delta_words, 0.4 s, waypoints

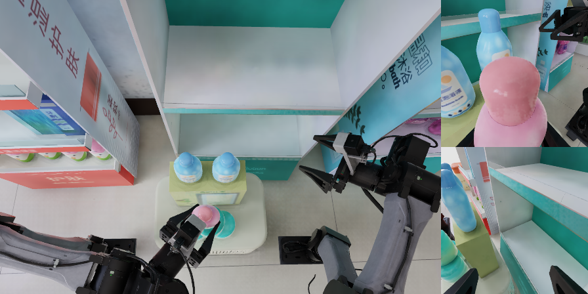R 224 632 215, -84 27 48, 50 1 87, 79. L -14 661 76, 60 24 76, 78 2 -62, 56. Camera 955, 3 94 34, 100 -3 0

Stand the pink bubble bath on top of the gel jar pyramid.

R right 0 tipaway 0 close 1 L right 3 down 9 near 2 cw 1 tipleft 1 open 36
